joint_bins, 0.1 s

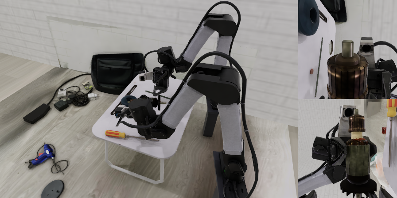R joints -1 93 29 44 -74 73, 309 -71 148, 27 96 -9, -6 -8 -100, 67. L joints -12 108 41 47 66 -74, 349 -1 123, 19 -97 -14, 5 -13 99, 43. Camera 235 687 679, 11 -78 -61, -99 -14 0

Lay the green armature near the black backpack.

128 128 128 128 128 128 187 128 129 128 129 128 127 0
